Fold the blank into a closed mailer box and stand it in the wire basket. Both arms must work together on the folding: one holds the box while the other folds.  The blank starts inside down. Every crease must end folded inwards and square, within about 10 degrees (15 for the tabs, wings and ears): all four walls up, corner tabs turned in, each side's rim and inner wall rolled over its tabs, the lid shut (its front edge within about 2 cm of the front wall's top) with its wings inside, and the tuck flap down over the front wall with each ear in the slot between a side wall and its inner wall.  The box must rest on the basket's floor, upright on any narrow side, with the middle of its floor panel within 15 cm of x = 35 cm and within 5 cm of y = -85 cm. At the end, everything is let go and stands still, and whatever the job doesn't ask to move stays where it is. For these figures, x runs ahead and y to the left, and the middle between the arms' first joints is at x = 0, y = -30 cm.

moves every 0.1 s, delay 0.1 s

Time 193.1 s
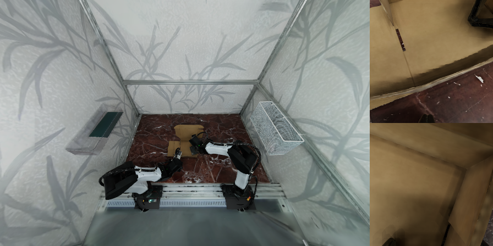C550 R520720355489589545594495532066 L487716330529565571592500462000

R503510496497500497500 L504494516503497500500
R503510496497500497500 L502495517503497501500
R503510496497500497500 L502495518503497501500
R503510496497500497500 L502494518503498501500
R503510496497500497500 L503495518
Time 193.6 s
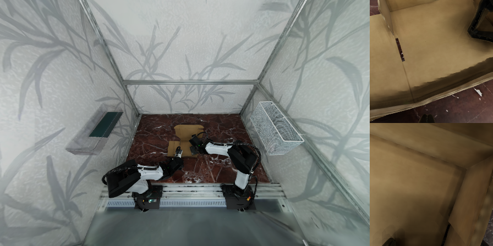C550 R520720355489589545594495532066 L487715334528563572593500464000

R503510496497500497500 L503495515
R503510496497500497500 L503497512
R503510496497500497500 L503497510
R503510496497500497500 L503497509
R503510496497500497500 L503496509
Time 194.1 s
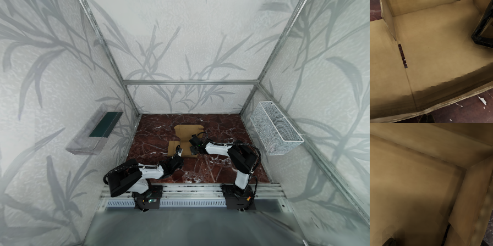C550 R520720355489589545594495532066 L487715335528563572593500464000

R503510496497500497500 L503496509
R503510496497500497500 L502496508
R504511495497500497500 L502496506
R504510494497500497500 L501497504
R505510494497500497500 L501497503
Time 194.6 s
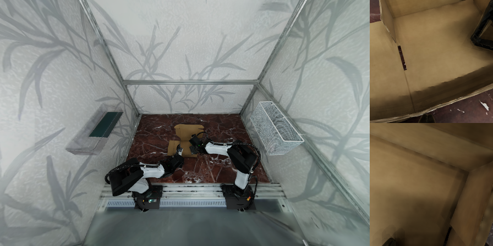C550 R519720356489588546595495532066 L488715336527564572593502464000

R505510493496499497500 L501497502
R505510493496500497500 L501497502
R505511493496500496500 L501497502
R505510493496499496500 L500498502
R505510493496499496500 L500498502
R506510492496499496500
R506510492496499496500
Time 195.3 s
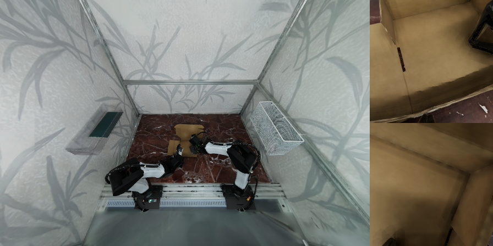C550 R519720356489588546595496532066 L488714337527563573593501464000

R506510492496499496500
R506510492496499496500 L493501493496507502500
R506510492496499496500 L488502486493514503500
R506510492496499496500 L473504486493513503500
R507510491496499496500 L461511484493510504500
R507510491496499496500 L461520483492508506500
R507510491496499496500 L476525486491509507500
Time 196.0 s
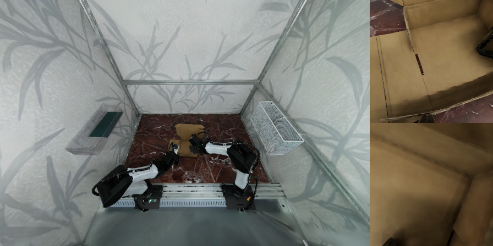C550 R519720357488588546595496532066 L478709340532561573592499461000

R507510491496499496500 L490524492491510506500
R507510491496499496500 L500522501491509505500
R506510491496499496500 L505517509493508503500
R507510491496499496500 L509509507495507501500
R507510491496499496500 L515503507497506499500
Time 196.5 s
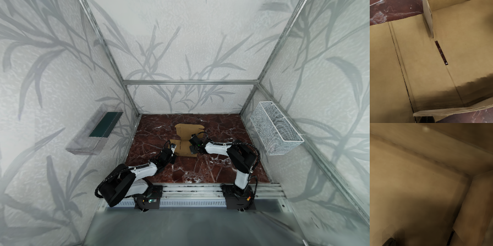C550 R519720357488588546595496532066 L474714344530567568591503458000

R507510491496499496500 L517503504497506499500
R507510491496499496500 L516505503497505499500
R507510491496499496500 L515506500496505499500
R507510491496499496500 L515506496496505499500
R507510491496499496500 L515507495496505500500
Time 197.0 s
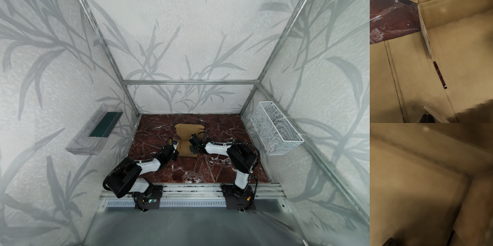C550 R519720357488588546595496532066 L479713350531566569590503457000

R506510491496499496500 L514507494496504500500
R507510491496499496500 L514508492496504500500
R507510491496499496500 L513508491496504500500
R507510491496499496500 L511508490496503500500
R507510491496499496500 L508508490495502500500
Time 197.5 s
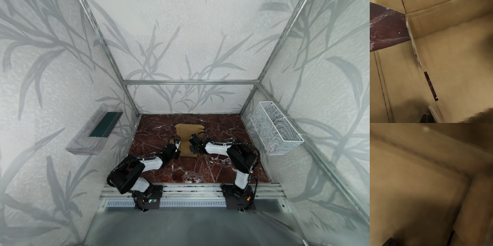C550 R519720357488588546595496532066 L483713351532565569589503455000

R506510491496499496500 L506508490495502500500
R507510491496499496500 L504509490495502500500
R507510491496499496500 L503511488495502500500
R507510491496499496500 L503511488495502500500
R507510491496499496500 L503511488495502500500
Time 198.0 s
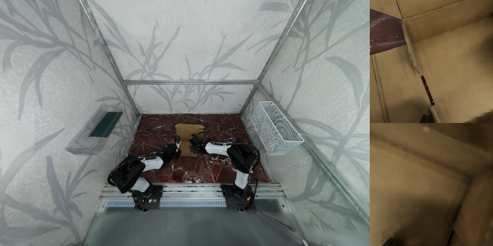C550 R519720357488588546595496532066 L484712351533565569589502455000

R507510491496499496500 L501510489495502501500
R507510491496499496500 L499510490495502501500
R507510491496499496500 L498509492496502501500
R507510491496499496500 L498507493497501501500
R507510491496499496500 L498506495
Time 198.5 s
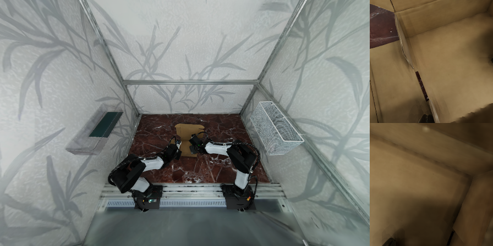C550 R519720357488588546595496532066 L484714349533567566589501454000

R507510491496499496500 L499504497
R506510491496499496500
R506510490496499496500
R507510491496499496500
R507510491496499496500 L491500500
R507510491496499496500 L483500501
R507510491496499496500 L486499514
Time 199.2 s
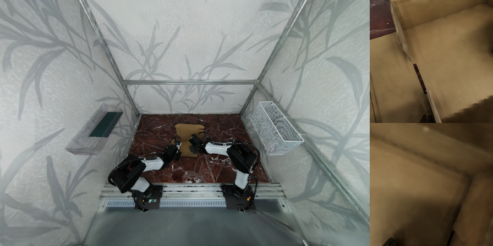C550 R519720357488588546595496532066 L482716347533569564589500454000

R507510491496499496500 L493494531
R507510491496499496500 L503492542503502499500
R507510491496499496500 L509490547504503499500
R507510491496499496500 L509487538506503498500
R507510491496499496500 L508487533506503498500
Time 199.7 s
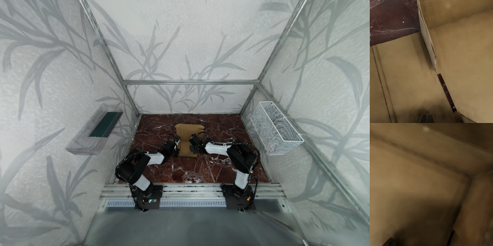C550 R519720357488588546595496532066 L480718358531571563589500455000

R507510491496499496500 L506488530505502498500
R507510491496499496500 L505489532505501499500
R507510491496499496500 L505488530505501499500
R507510491496499496500 L503489522505501499500
R507510491496499496500 L505489516504501499500
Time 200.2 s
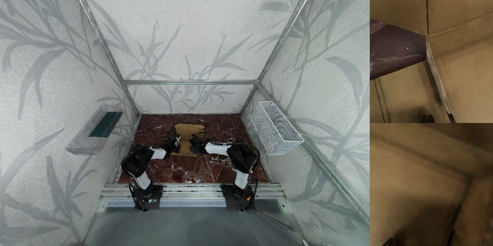C550 R519720357488588546595496532066 L482718365532571563589500454000

R507510491496499496500 L507490511504501499500
R507510491496499496500 L509489511504501499500
R507510491496499496500 L511490509504501499500
R507510491496499496500 L512490509504500499500
R507510491496499496500 L512491508504500499500
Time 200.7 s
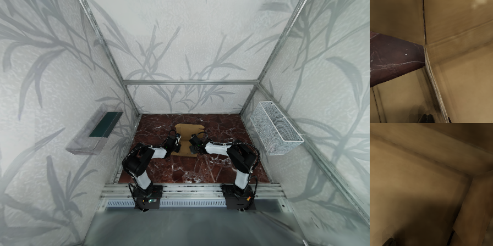C550 R519720357488588546595496532066 L484718365534571562588500453000

R507510491496499496500 L509490509504499499500
R507510491496499496500 L505490511504498499500
R507510491496499496500 L504489512504498499500
R507510490496499496500 L503489512504499499500
R506510491496499496500 L503490511504499499500
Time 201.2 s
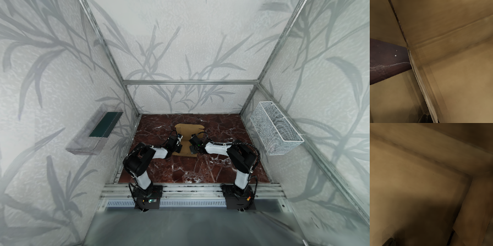C550 R519720357488588546595496532066 L485718365534570562588499453000

R507510491496499496500 L503490511504499499500
R507510491496499496500 L502492509504499500500
R507510491496499496500 L501494507
R507510491496499496500 L500497504
R507510491496499496500 L501498502
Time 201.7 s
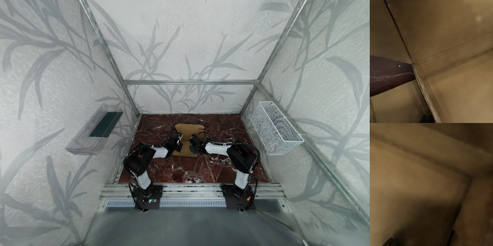C550 R519720357488588546595496532066 L486716367533568565589500454000

R507510491496499496500
R507510491496499496500
R507510491496499496500 L492499501
R507510491496499496500 L484500501
R507510491496499496500 L475496494496497494500
R506510491496499496500 L469492487492493487500
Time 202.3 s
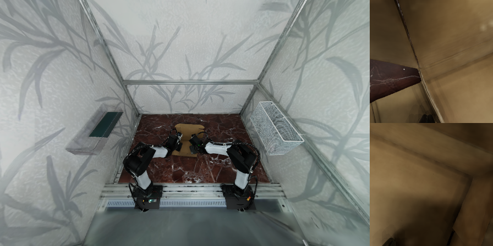C550 R519720357488588546595496532066 L483716369532568566589501455000

R506510490496499496500 L468487479488491482500
R507510491496499496500 L471485476486490478500
R507510491496499496500 L472488473484490477500
R507510491496499496500 L472494470482489477500
R507510491496499496500 L482501473485493483500
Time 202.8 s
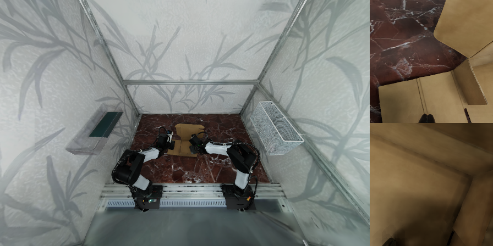C550 R519720357488588546595496532066 L469708365538566565593476471000

R507510491496499496500 L485501473485494483500
R507510491496499496500 L487501474486495484500
R507510491496499496500 L484500475487494484500
R507510491496499496500 L490500479490497488500
R507510491496499496500 L493502479490498489500
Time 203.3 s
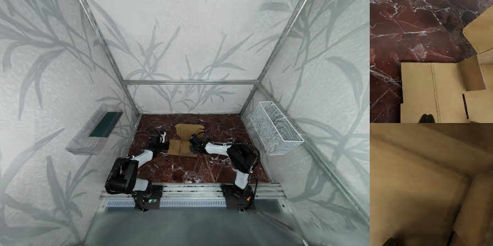C550 R519720357488588546595496532066 L463705361542566562589458483000

R507510491496499496500 L494503480490498490500
R507510491496499496500 L493502481491498490500
R507510491496499496500 L494502481492498491500
R507510491496499496500 L494503481492498491500
R507510491496499496500 L494502482492498492500
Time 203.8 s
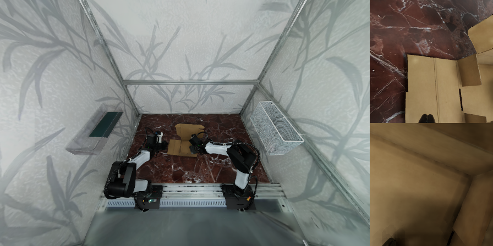C550 R519720357488588546595496532066 L459704359546565560586450489000

R507510491496499496500 L494502482492498492500
R507510491496499496500 L497502484493499493500
R507510491496499496500 L499503485494500494500
R507510491496499496500 L501504487495500495500
R506510491496499496500 L501503488496500496500
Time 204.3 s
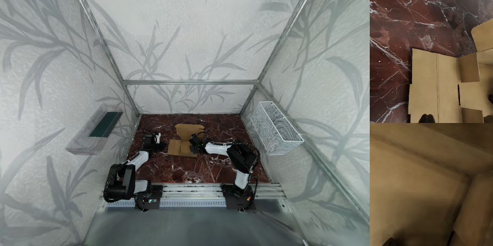C550 R519720357488588546595496532066 L458703357547566559584446493000

R507510491496499496500 L501503489497500497500
R507510491496499496500 L501503489497500497500
R507510491496499496500 L500503490497501498500
R507510491496499496500 L500503494498500498500
R507510491496499496500 L500502497
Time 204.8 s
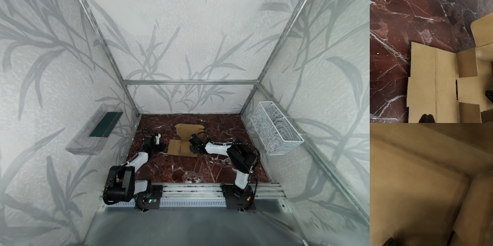C550 R519720357488588546595496532066 L458704355549566557582444494000

R507510491496499496500 L501501498
R507510491496499496500
R506510491496499496500
R507510490496499496500
R507510491496499496500
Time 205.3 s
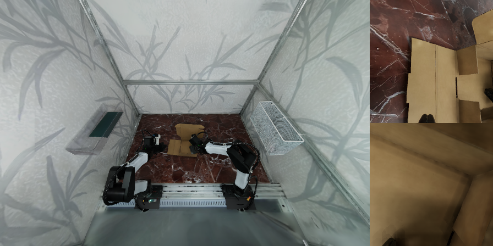C550 R519720357488588546595496532066 L458704354549566557582443495000

R507510491496499496500
R507510491496499496500 L499513507500501501538
R507510491496499496500 L499527514500501501538
R507510491496499496500 L499535517500501500522
R507510491496499496500 L501530513
R507510491496499496500 L503517511505501501500
R507510491496499496500 L505509510506501501500
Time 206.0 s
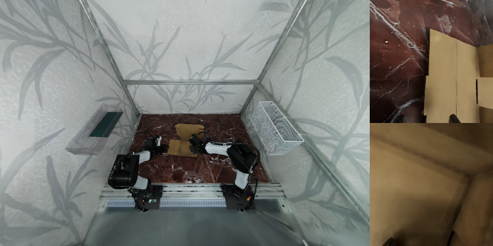C550 R519720357488588546595496532066 L458716357549567555582443497038

R507510491496499496500 L506511508505500501500
R507510491496499496500 L511510505
R507510491496499496500 L516507503
R507510491496499496500 L518504502
R507510491496499496500 L518504501
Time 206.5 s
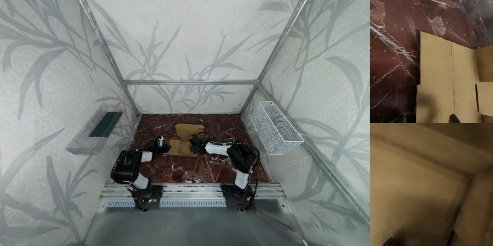C550 R519720357488588546595496532066 L464717358551565556581442493038

R507510491496499496500 L510504502500497501500
R507510491496499496500 L503505503499497501500
R506510491496499496500 L499502503
R507510491496499496500 L498499502
R507510491496499496500 L502494502500499509500
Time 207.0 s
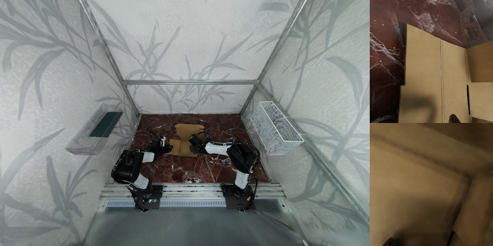C550 R519720357488588546595496532066 L466717357550566556582442495038

R507510491496499496500 L505489502501499516500
R507510491496499496500 L507487504502499522500
R507510491496499496500 L504490506503499525500
R507510491496499496500 L499497504502498527500
R507510490496499496500 L496500503501497528500
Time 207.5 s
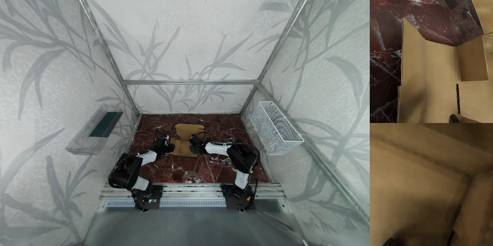C550 R519720357488588546595496532066 L471713357538573557591459491038

R506510491496499496500 L495499503502497528500
R507510491496499496500 L495497505503497529500
R507510491496499496500 L494498505503497529500
R507510491496499496500 L494500505503497530500
R507510491496499496500 L491502504502497523500
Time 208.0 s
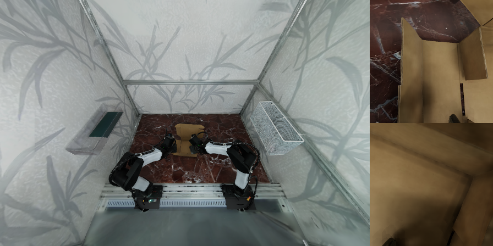C550 R519720357488588546595496532066 L474712357517579559599487490038

R507510491496499496500 L489502503501497516500
R507510491496499496500 L488501503501497511500
R507510491496499496500 L492500504501498508500
R507510491496499496500 L494500505501499506500
R507510491496499496500 L496499505501499505500
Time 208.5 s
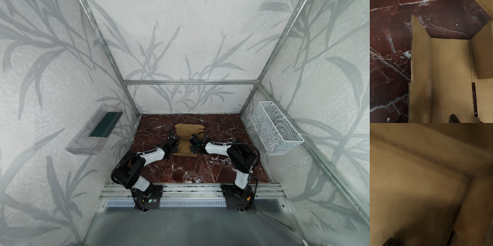C550 R519720357488588546595496532066 L472713357507580560600497492038

R507510491496499496500 L498499504500499504500
R507510491496499496500 L499499503500499503500
R507510491496499496500
R507510491496499496500
R506510490496499496500 L501502499
